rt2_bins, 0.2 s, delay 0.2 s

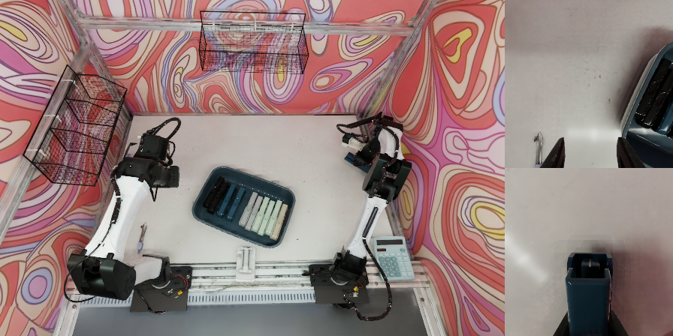R 455 -470 27, 7 14 -99, 75 -66 -4, 25. L 277 274 203, 40 1 -91, 0 -100 0, 44. Camera -156 26 980, 52 -3 -85, -2 -100 3

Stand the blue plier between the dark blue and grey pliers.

0 131 137 148 137 118 115 232 128 128 128 128 128 128 134
